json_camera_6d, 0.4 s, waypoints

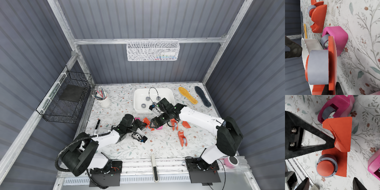R 76 205 802, -54 55 64, 67 -18 72, 58. L 19 220 846, 76 2 65, -44 75 49, 9. Camera 886, -1 -63 -77
{"right": {"position": [0.076, 0.205, 0.802], "rotation": [-0.512, -0.815, 0.273, 0.672, -0.182, 0.718], "gripper": 0.058}, "left": {"position": [0.019, 0.220, 0.846], "rotation": [0.480, 0.658, -0.580, -0.440, 0.752, 0.490], "gripper": 0.009}}

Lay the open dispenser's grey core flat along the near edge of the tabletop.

{"right": {"position": [0.069, 0.202, 0.799], "rotation": [-0.508, -0.825, 0.248, 0.653, -0.181, 0.736], "gripper": 0.058}, "left": {"position": [0.020, 0.221, 0.844], "rotation": [0.474, 0.660, -0.583, -0.440, 0.751, 0.493], "gripper": 0.000}}
